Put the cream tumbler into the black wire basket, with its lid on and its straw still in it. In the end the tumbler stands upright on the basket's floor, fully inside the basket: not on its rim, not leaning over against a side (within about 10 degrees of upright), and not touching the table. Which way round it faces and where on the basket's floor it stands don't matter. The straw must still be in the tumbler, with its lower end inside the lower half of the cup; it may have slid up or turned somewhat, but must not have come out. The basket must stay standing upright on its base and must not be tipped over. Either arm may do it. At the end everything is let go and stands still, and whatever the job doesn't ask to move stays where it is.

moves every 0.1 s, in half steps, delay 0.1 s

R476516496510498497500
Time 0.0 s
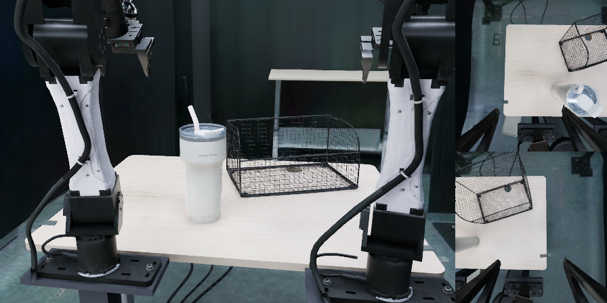C517 R582522447505589546599503485092 L447520465506588547599500487092

R451530494521498492500
R430538484527498492500
R430534476532500493500
R440536479528504496500
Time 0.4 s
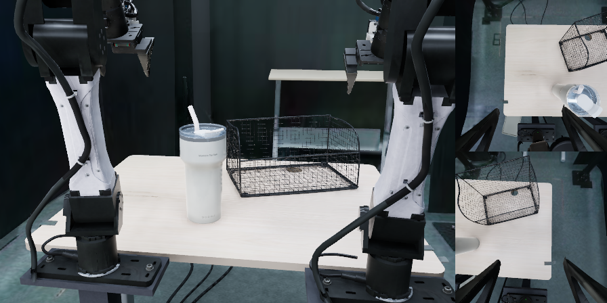C517 R573528447504582557600501491092 L447520465506588547599500487092

R444542481526504498500
R444546481526504498500
R448544478526504498500
R450542476528504498500
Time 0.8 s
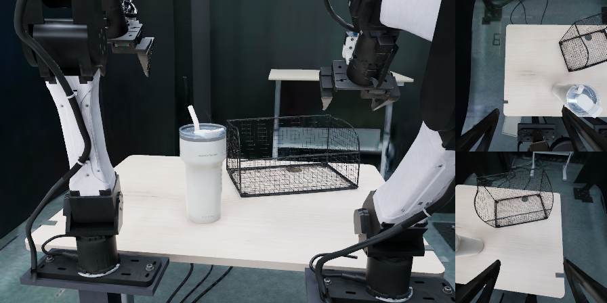C517 R560535444502571570600501497092 L447520465506588547599500487092

R452542478528506498500
R456542478528506498500
R458544480528508500500
R462540477530508499500
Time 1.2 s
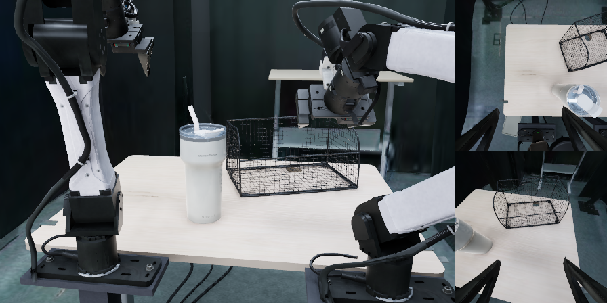C517 R547543439495559580600501505092 L447520465506588547599500487092

R462536477532508499500
R487518489524514500500
R487516491524512502500
R473518488526508504500
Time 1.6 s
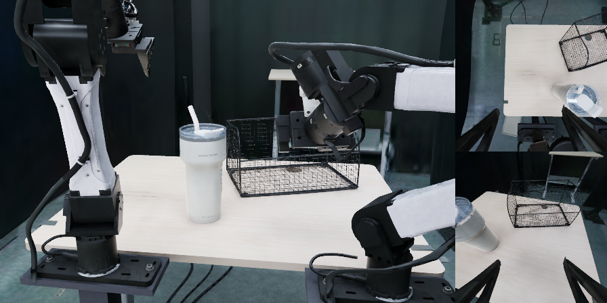C517 R538551435492549586600500510092 L447520465506588547599500487092

R456534478528500502500
R479520488520506500500
R479522490520506500500
R463522489522502502500
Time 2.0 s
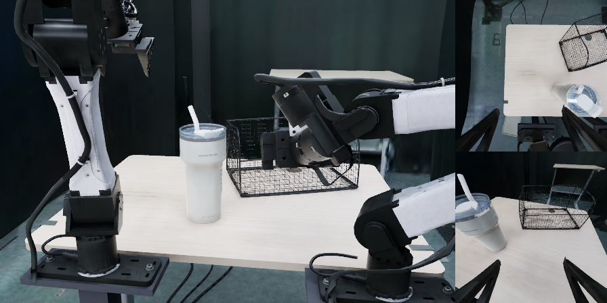C517 R530555432486539591599501515092 L447520465506588547599500487092

R448536482522494500500
R447538487520494496500
R447536489520492496500
R461530491515494491500
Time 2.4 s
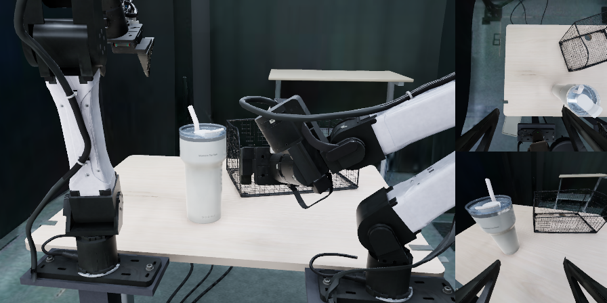C517 R518560429477528593597507522092 L447520465506588547599500487092

R457530496513492485500
R444524503513490489500
R456524502509492487500
R461528507506490481500
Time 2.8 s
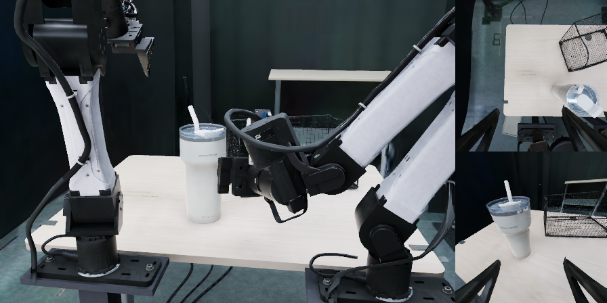C517 R508564429472522593596506528092 L447520465506588547599500487092

R455514514507490489500
R451512518505490490500
R455510518505492490500
R455494518506492497500
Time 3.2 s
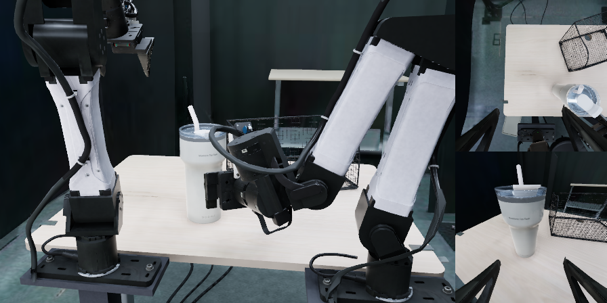C517 R501569431468521592595500533092 L447520465506588547599500487092

R467490513504494500500
R475490516
R478488520
R476488522504500502500
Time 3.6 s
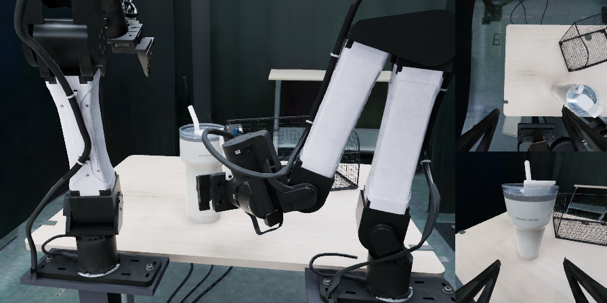C517 R498570432466521592594499535092 L447520465506588547599500487092

R478488522
R478488522506500501500
R480488522506498503500
R481490518
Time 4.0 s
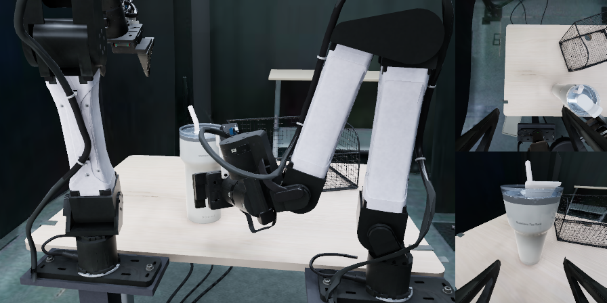C517 R496569435466520592594499535092 L447520465506588547599500487092

R485492511
R485488509
R487486509
R489486509
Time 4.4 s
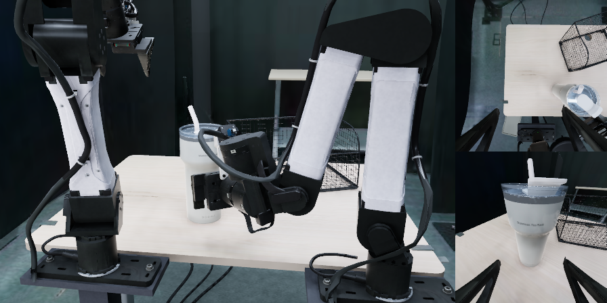C517 R495570436465520592593498536092 L447520465506588547599500487092

R489486507
R489486507
R493488507
R496494504
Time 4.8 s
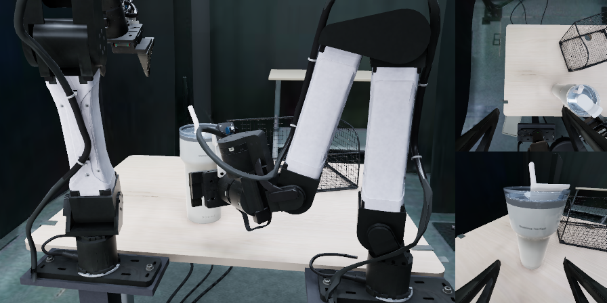C517 R494569437464518592593499536092 L447520465506588547599500487092

hold
hold
hold
hold
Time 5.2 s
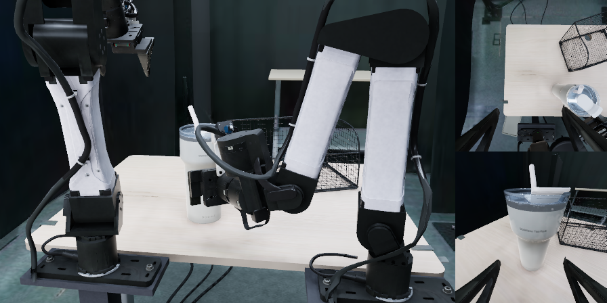C517 R494569437465518592593499536092 L447520465506588547599500487092

R497502514502502502500
R494504529506502503500
R490510541508500501500
R488514541506498495500
R485514537505496494500
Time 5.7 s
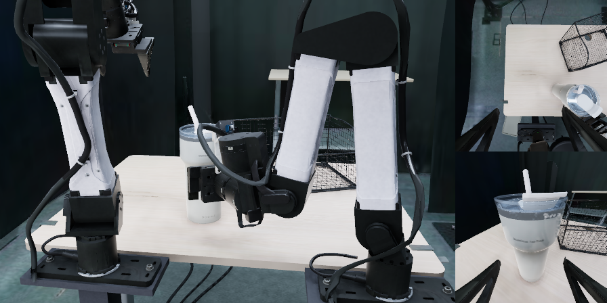C517 R493568443467513593594502533092 L447520465506588547599500487092

R483508530506494495500
R484510523504494496500
R489508513502494496500
R491504511
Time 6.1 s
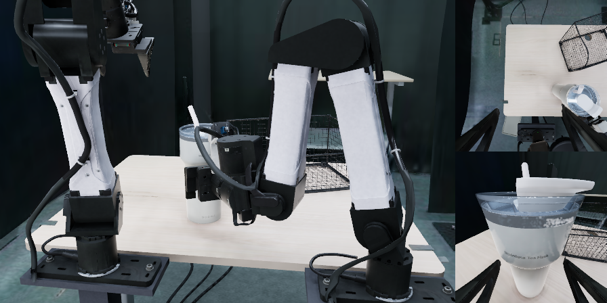C517 R491569448467510594594500533092 L447520465506588547599500487092

R491504511
R489504513
R489504513502496500500
R491504513
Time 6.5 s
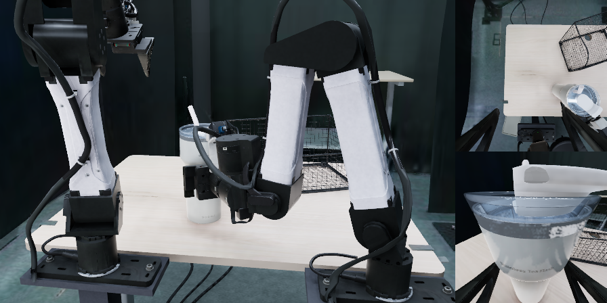C517 R490569451466509594594500534092 L447520465506588547599500487092

R495506506
R496506500
R496504498
R498504498
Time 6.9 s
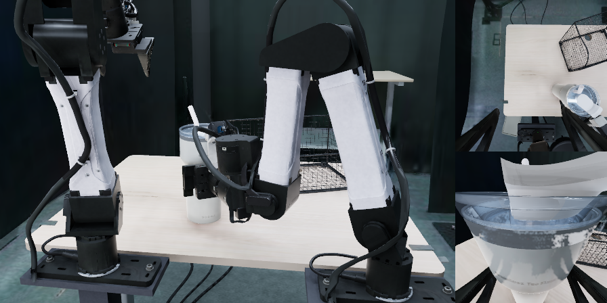C517 R490569452466508594594500534092 L447520465506588547599500487092

R498504498
R498504498
R498504498
hold
hold
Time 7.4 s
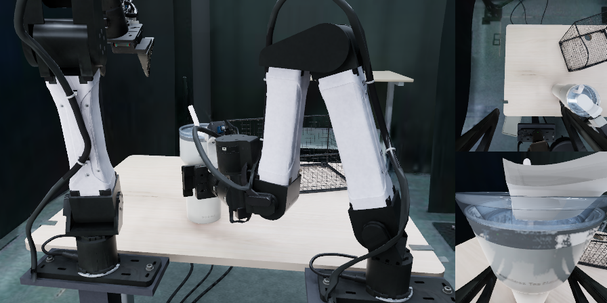C517 R489569452465508593594500535092 L447520465506588547599500487092

hold
hold
R500502500498500498460
R502502500500502498460
R502502500500502500460
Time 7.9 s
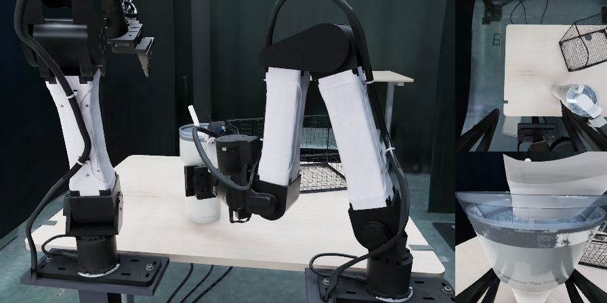C517 R489569452465509593594500535081 L447520465506588547599500487092

R502502500500500500460
R500502500500500498460
R500482500
R502460502
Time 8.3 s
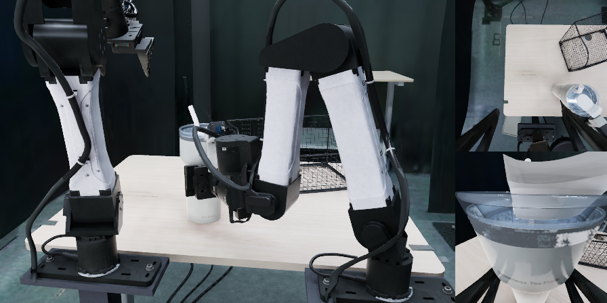C517 R489569452465509593594499535081 L447520465506588547599500487092

R504418504
R509384507503502506490
R512350517507504513490
R504356520514504525490
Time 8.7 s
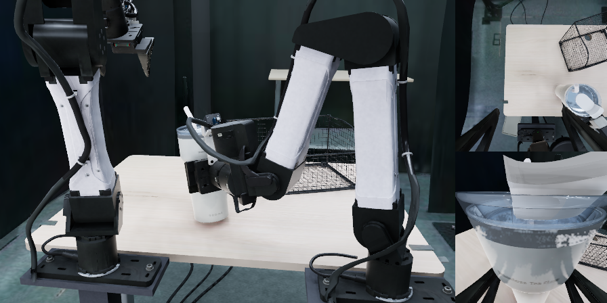C517 R491567452466520592593490536081 L447520465506588547599500487092

R500336524519504530490
R507336530514504523490
R515324535514504521490
R511338529519504528490
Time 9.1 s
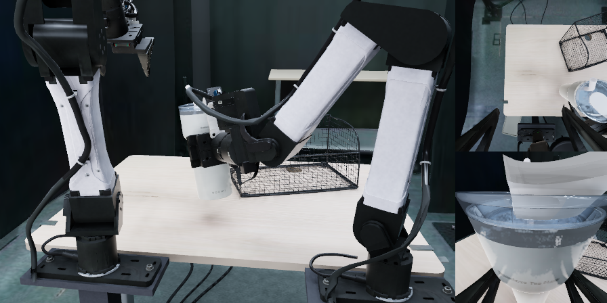C517 R492554455468521592593490535081 L447520465506588547599500487092

R515332531519502528490
R521340536514502521490
R519360528516502521490
R521340532520502526490
